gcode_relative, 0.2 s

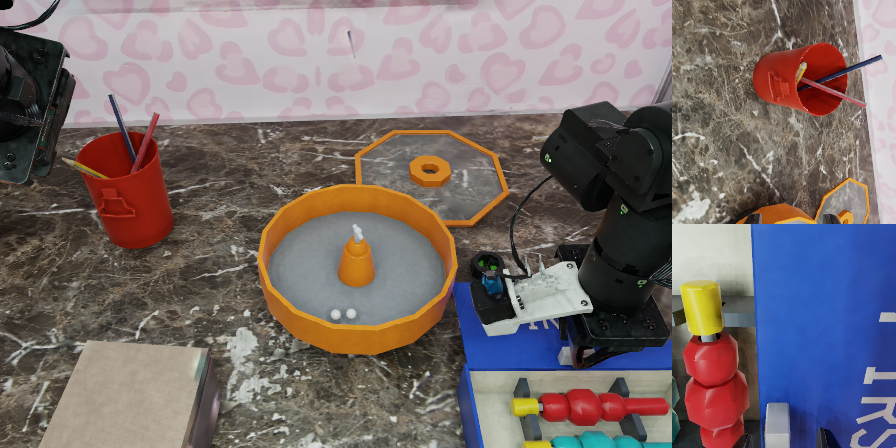R 245 -233 76, 1 0 -100, 100 -5 1, 31. L 342 233 265, 62 10 -78, 78 -24 58, 27. Camera -56 19 543, 71 -4 -70, -6 -100 0

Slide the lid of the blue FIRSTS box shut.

T1 G91 G1 X-0.1 Y0.0 Z-0.3 A0.0 B0.0 C0.0 S32.1
T2 G91 G1 X0.0 Y0.0 Z0.0 A0.0 B0.0 C0.0 S28.3
